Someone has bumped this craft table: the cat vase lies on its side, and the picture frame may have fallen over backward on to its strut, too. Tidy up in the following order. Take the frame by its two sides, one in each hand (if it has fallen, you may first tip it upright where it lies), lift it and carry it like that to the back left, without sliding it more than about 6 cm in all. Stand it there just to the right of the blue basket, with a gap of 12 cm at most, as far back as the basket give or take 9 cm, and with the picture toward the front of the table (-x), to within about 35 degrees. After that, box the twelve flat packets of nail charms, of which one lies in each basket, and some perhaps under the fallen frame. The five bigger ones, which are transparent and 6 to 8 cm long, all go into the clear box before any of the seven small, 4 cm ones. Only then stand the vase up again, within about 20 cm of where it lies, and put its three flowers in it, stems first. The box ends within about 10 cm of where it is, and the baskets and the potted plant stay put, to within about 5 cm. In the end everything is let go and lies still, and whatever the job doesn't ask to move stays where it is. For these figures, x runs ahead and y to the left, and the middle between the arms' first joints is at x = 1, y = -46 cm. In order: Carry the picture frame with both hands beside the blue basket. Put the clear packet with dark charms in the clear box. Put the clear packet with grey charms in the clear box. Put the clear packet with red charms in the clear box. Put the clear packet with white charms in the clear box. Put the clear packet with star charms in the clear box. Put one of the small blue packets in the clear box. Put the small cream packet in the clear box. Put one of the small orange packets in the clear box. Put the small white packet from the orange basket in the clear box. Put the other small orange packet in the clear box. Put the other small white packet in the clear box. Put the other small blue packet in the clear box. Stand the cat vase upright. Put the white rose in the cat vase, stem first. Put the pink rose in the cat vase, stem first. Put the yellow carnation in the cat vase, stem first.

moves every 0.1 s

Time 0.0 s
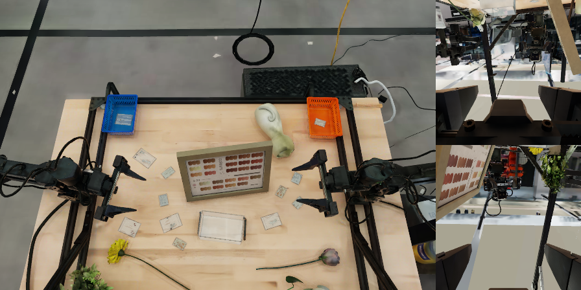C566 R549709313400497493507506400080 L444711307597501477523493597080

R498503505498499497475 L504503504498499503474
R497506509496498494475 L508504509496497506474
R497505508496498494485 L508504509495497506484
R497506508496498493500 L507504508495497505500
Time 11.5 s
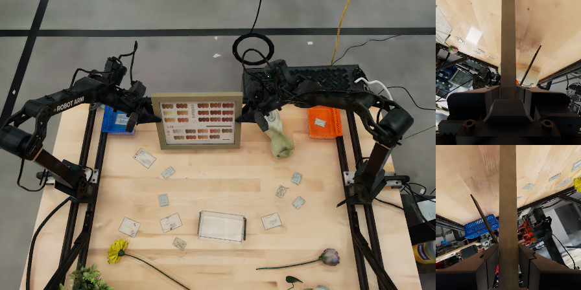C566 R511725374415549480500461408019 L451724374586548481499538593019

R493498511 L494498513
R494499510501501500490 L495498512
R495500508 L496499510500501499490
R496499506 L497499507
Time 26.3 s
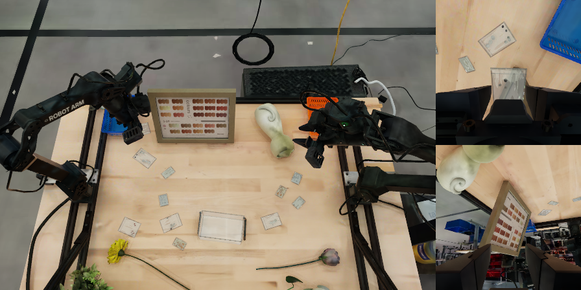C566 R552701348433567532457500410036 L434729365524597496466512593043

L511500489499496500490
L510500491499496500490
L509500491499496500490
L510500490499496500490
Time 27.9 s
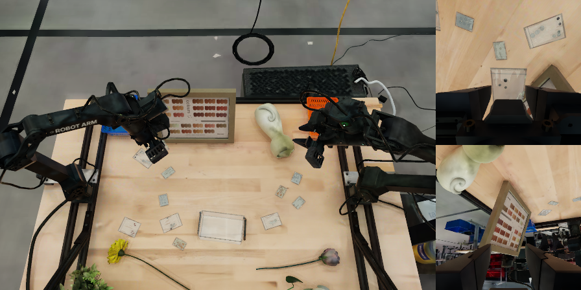C566 R552701348433567532457500410036 L449730349523597497446516583043

L510500490499496500490
L510500490499496500490
L510500490499496500490
L511500490499496500490
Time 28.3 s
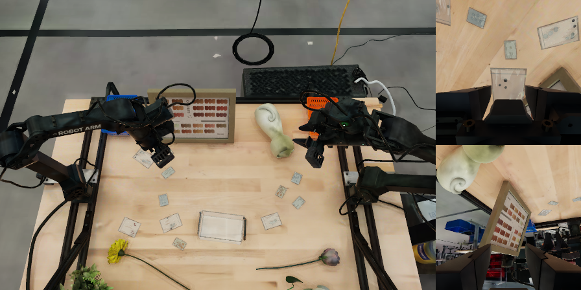C566 R552701348433567532457500410036 L453730345523597497442516580043

L511500490499495500490
L509500491499496501490
L509500491499496501490
L510500490499496500490
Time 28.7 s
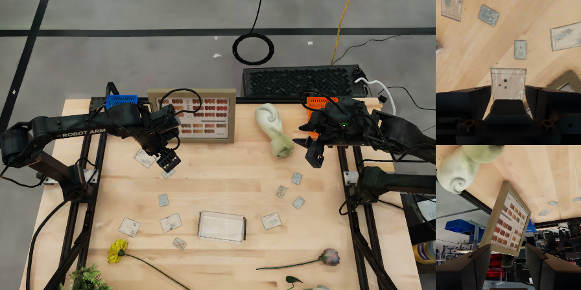C566 R552701348433567532457500410036 L457730341522597497437517576043

L511500490499496500490
L511500490499495500490
L510500491499496500490
L509501490499496500490
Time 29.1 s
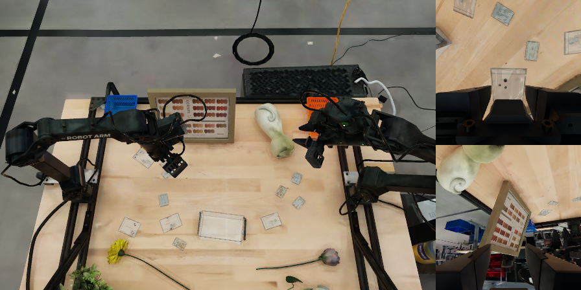C566 R552701348433567532457500410036 L461730337522597497432517572043

L510500490499495500490
L511500489499496500490
L511500489499495500490
L509500490499496501490
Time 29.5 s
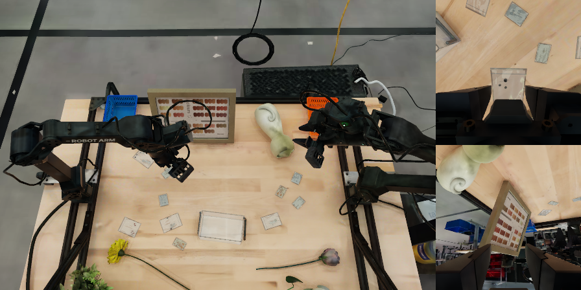C566 R552701348433567532457500410036 L465730332522598497428518567043

L510500491499496500490
L510500490498496500490
L511500490499495500490
L511499489499495500490
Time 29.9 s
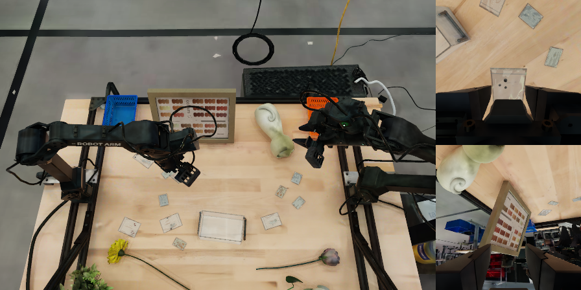C566 R552701348433567532457500410036 L469730328522598497424519563043

L509501490499496501490
L509500491499496500490
L510500490499496500490
L510500489499496500490
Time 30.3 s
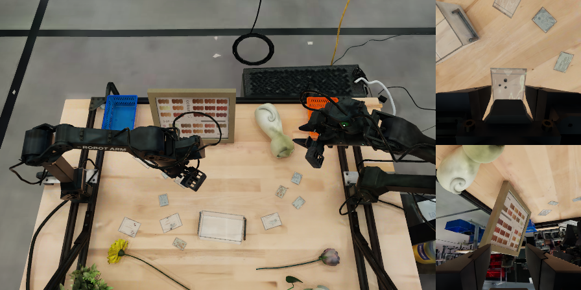C566 R552701348433567532457500410036 L473730324521598497421519558043

L511500489499496500490
L510500491499496500490
L510500491499496501490
L510500490499496501490
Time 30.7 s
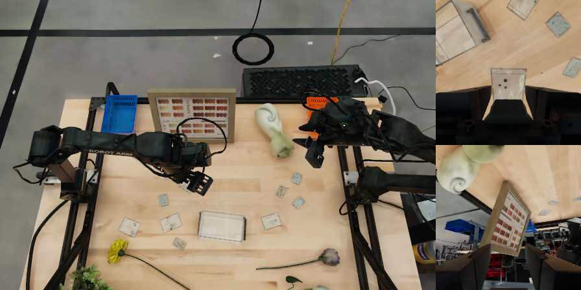C566 R552701348433567532457500410036 L477730321521598497418519554043

L510501489499495500490
L510501489499495500490
L509501491499496500490
L510500490499496500490
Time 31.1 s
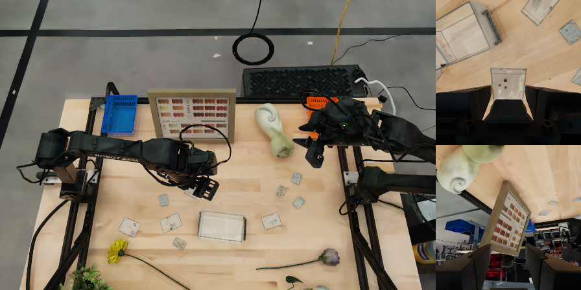C566 R552701348433567532457500410036 L480730316521598498415520548043

L510500489499496500490
L511500489499496501490
L510500490499496501490
L509500491499496500490
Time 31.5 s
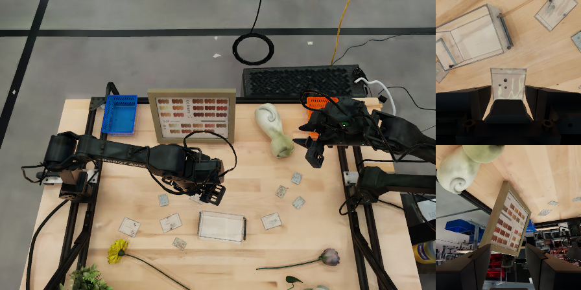C566 R552701348433567532457500410036 L484730312520598498412519543043

L509501490499496500490
L510501490499496500490
L511500489499495500490
L511500489499495501490
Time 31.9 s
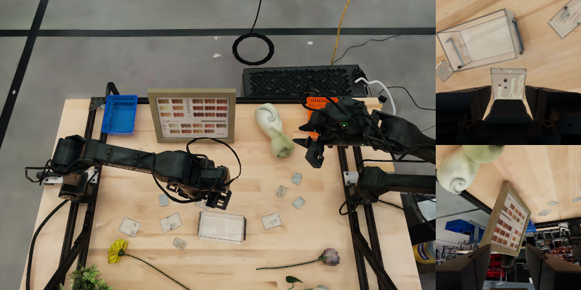C566 R552701348433567532457500410036 L488731308521598498409520538043

L510500490499496500490
L509501491499496500490
L510501490499496500490
L511501490499496501490
